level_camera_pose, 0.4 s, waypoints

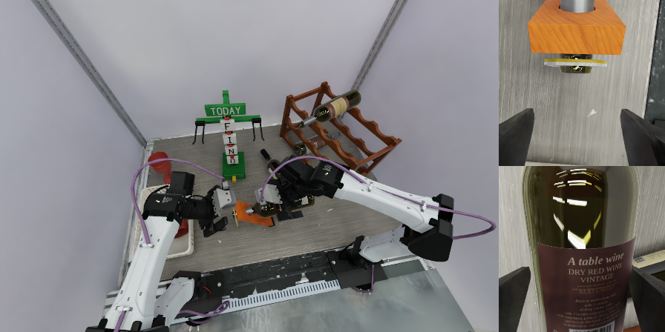R 112 649 255, -46 89 -1, -24 -12 96, 87. L -95 631 203, 70 70 18, 26 -1 -97, 75. Camera 824, 0 84 54, 100 1 0
R528662314454589499476488596087 L476658301570570518526499403075

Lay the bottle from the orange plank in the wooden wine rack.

R528663314452588500474486596088 L476658301570570518526498403074
